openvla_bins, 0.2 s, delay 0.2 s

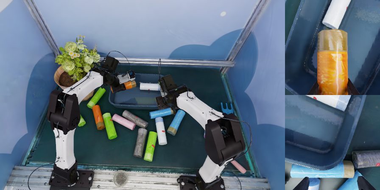R 128 39 886, -3 16 99, 96 -28 7, 71. L -115 -51 957, 35 19 92, 35 88 -32, 36. Camera 870, -1 -57 -82

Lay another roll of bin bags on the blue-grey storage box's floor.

136 148 123 131 152 174 195 128 125 132 128 131 132 71
